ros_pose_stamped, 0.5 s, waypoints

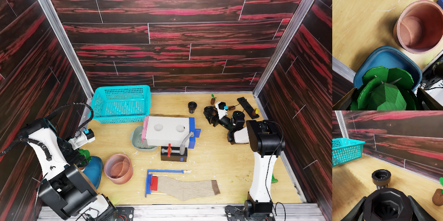R 515 -193 94, 75 66 -7, 66 -75 -2, 57. L 197 422 184, 12 -21 -97, -74 -67 6, 85. Camera -117 52 882, 63 0 -78, -1 -100 -1
right_pose: {position: {x: 0.5151, y: -0.1929, z: 0.0935}, orientation: {x: -0.688, y: -0.253, z: -0.635, w: 0.244}}
right_gripper: {position: 0.0567}
left_pose: {position: {x: 0.1966, y: 0.4218, z: 0.1845}, orientation: {x: 0.908, y: -0.402, z: 0.096, w: 0.074}}
left_gripper: {position: 0.0849}

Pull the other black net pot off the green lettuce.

right_pose: {position: {x: 0.5166, y: -0.1965, z: 0.0915}, orientation: {x: -0.685, y: -0.254, z: -0.641, w: 0.236}}
right_gripper: {position: 0.0158}
left_pose: {position: {x: 0.1917, y: 0.4163, z: 0.1855}, orientation: {x: 0.909, y: -0.397, z: 0.092, w: 0.088}}
left_gripper: {position: 0.0438}
